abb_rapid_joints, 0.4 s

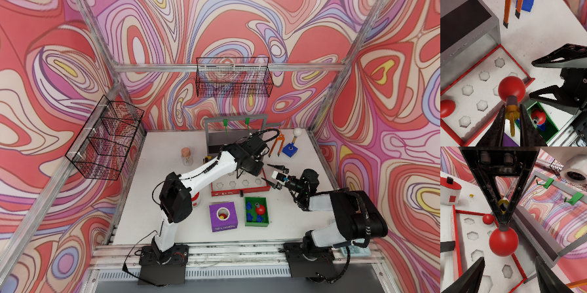R joints 2 85 17 62 -54 -38, 310 -158 156, 56 83 -8, 73 -44 52, 64. L joints -53 115 109 -52 -1 -15, 310 -94 193, 33 -41 -85, -62 -77 13, 19. Camera -140 69 891, 64 -1 -77, -2 -100 -1
T_ROB_R: MoveAbsJ [2.1,85.4,16.6,61.6,-53.7,-37.7], vmax, fine, tool0;
T_ROB_R: g_MoveTo 64.4;
T_ROB_L: MoveAbsJ [-53.1,114.5,109.0,-52.3,-1.2,-15.3], vmax, fine, tool0;
T_ROB_L: g_MoveTo 19.5;

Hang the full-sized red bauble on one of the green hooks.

T_ROB_R: g_MoveTo 65.5;
T_ROB_L: MoveAbsJ [-53.1,115.2,109.5,-51.2,-0.4,-15.1], vmax, fine, tool0;
T_ROB_L: g_MoveTo 17.5;
